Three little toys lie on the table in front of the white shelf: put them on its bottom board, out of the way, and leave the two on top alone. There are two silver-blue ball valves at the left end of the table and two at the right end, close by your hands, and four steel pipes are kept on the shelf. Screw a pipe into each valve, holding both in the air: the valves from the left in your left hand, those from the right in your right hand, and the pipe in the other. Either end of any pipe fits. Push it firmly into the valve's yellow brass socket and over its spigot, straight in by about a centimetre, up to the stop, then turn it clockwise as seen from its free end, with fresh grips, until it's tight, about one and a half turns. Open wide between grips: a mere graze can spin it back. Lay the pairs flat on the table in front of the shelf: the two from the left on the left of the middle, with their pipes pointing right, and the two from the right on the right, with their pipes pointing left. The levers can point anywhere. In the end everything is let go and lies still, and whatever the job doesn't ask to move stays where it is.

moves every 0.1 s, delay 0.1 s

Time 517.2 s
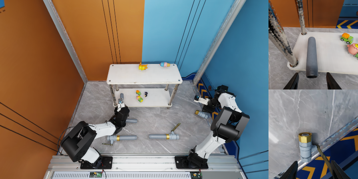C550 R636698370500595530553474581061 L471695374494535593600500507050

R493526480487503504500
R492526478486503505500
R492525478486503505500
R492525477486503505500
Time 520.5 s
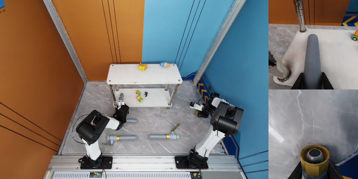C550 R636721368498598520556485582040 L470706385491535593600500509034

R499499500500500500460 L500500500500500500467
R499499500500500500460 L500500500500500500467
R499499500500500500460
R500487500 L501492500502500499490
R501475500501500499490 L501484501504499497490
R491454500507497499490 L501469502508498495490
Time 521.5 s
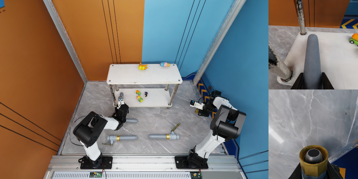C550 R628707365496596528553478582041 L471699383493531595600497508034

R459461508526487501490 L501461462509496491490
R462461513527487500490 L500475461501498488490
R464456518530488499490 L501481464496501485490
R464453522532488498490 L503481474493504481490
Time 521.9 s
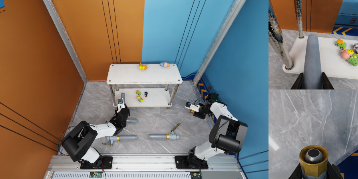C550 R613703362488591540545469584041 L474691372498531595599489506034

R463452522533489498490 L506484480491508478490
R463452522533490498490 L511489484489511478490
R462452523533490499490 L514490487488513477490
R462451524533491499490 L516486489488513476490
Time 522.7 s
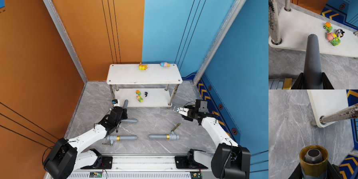C550 R586695361475572565527441576041 L479693361531555577589454497034

R461448524536494500490 L524470489492516473490
R462448524537495501490 L524469489492516473490
R463447525538495502490 L524466489493516473490
R463447526540496503490 L524464489493516473490
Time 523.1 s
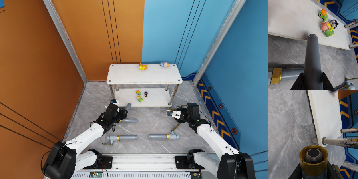C550 R571696360467563571518431570041 L482694356550559563577437498034

R461446527542495504490 L525464489493517473490
R461445528544495506490 L525464489493517473490
R462445529544495507490 L524467488493517473490
R467443529543497508490 L524469487492517473490
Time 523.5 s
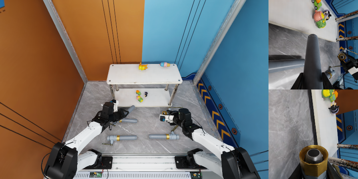C550 R557700360459552575510421560041 L486692352568555548562421502034

R470439529542497509490 L524468487492518473490
R481431529539499510490 L520468491497514478490
R490427527535501510490 L516467495503511484490
R496427524532503510490 L513466499507508488490
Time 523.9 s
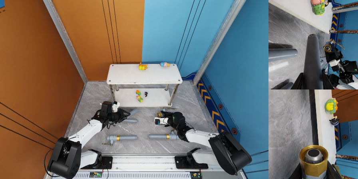C550 R550701363454540579509413549041 L490691347581548534548413510034

R491435521530501509490 L514467498504509485490
R486444518530499508490 L515468495499512480490
R483449516529498507490 L517469492496514476490
R484448515529498507490 L518469489494516474490
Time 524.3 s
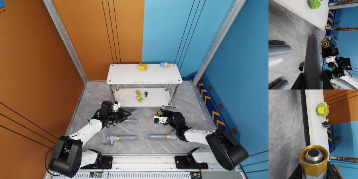C550 R547701364452536580508411545041 L491689347587541528539409514034

R486442516530499509490 L520469487494517474490
R488438517531500510490 L521471485494517474490
R489438516530500510490 L520475487496515478490
R490440515529500509490 L519476489499513482490
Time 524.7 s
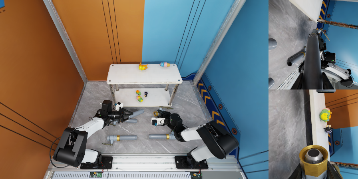C550 R543702365449532580506409540041 L496687345595526517521405524034

R490441515529500509490 L517475492503510487490
R490442514528500509490 L516476493505509489490
R492442513527501510490 L512479493506508492490
R495439513526501510490 L510483494506507493490
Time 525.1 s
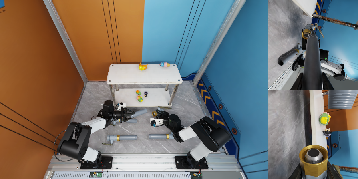C550 R541703365447528580505407536041 L500684346597518513515405526034

R498439513525502510490 L510485494505506494490
R499440513523502510490 L512485495506506495490
R499442512522502509490 L513486495506506496490
R499444512522502509490 L510485496506505496490
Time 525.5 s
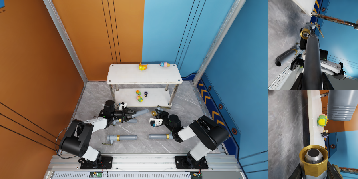C550 R540702365446526580506406534041 L502685345598517510514405527034

R500445511521502509490 L507484498507504496490
R499447511520502510490 L505482500507503496490
R498452509518501509490 L504482499507503496490
R498461507514501508490 L504483499507503496490
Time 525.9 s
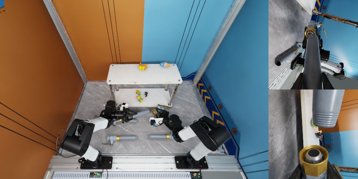C550 R540695367446517583509404525041 L503685345598517510514405527034

R498471505511501506490 L504483499508503496490
R499479503508500505490 L504484499507503497490
R499487502505500503490 L503487498505503497490
R500493501503500502490 L502490498504503498490
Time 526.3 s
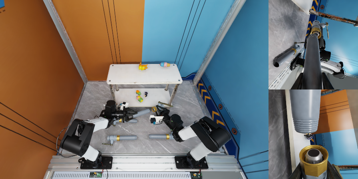C550 R540688368446507584513402516041 L503683345598515509512403523034

L500493498503502499490
L500496498
R500504500 L500497499
R500505500
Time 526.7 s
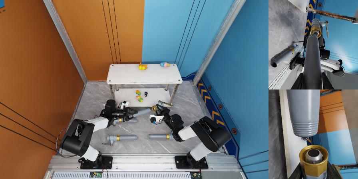C550 R539687368446504584515402514041 L504681345599513508511403521034

R500505499
R500505499
R500505500 L500502500
R500505499 L500502500
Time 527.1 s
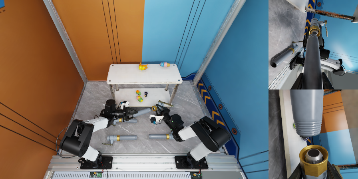C550 R539687368446504584515402514041 L504681345599513508511403520034

R500505499
R500504499
R500504499
R500503499
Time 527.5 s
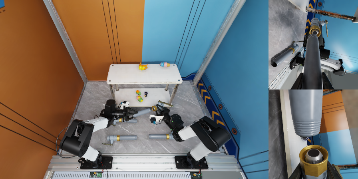C550 R539687369446505584514402514041 L504681345599513507512403520034

R500503499
R500503499
R500503500
R501502500 L503500501500499499490
L506500502
L508501504
L508503506500498498490
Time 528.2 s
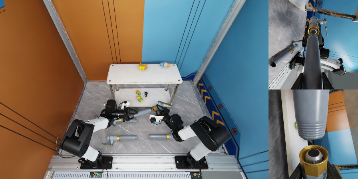C550 R539688369446505584514402515041 L505680344599512506511403519034

L507504508500497498490
L508505509500496499490
L508504509500496499490
L508505509500496499490
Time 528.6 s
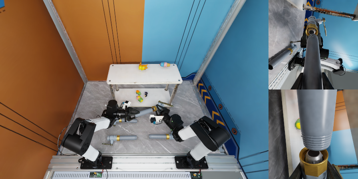C550 R539688369446505584514402515041 L508680344599511506510402518034

L505505509499497499490
L502504508499497499490
L501503508500497499490
L500503507500497500490
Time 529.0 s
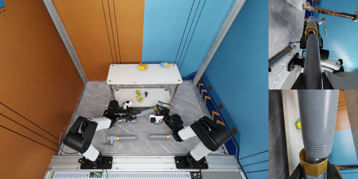C550 R540688369446506584514402516041 L509680345599510507509402518034

L500504507499497500490
L500505506499497500490
L500505506
L500503504
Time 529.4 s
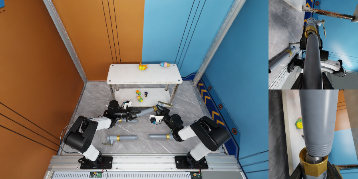C550 R540688369446506584514402516041 L509681346599510509508402519034

hold
hold
hold
hold
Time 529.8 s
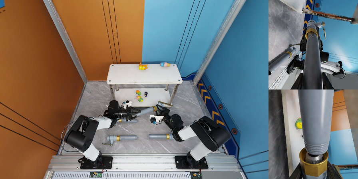C550 R540688369446506584514402515041 L509681347599510510508402519034

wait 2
R499499500
R499497499501501500490
R498496499
R499496500501502501490
R499498500
